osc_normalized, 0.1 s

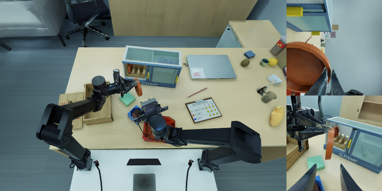R 261 2 190, 93 33 -14, 35 -93 13, 40. L 362 56 215, 35 -94 -3, 5 -1 100, 7. Camera -113 30 866, 52 -2 -85, 0 -100 2

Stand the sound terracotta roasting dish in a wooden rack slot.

[0.001, -0.001, -0.004, 0.000, 0.000, 0.000, 0.10, 0.000, -0.004, -0.001, 0.000, 0.000, 0.000, 1.00]
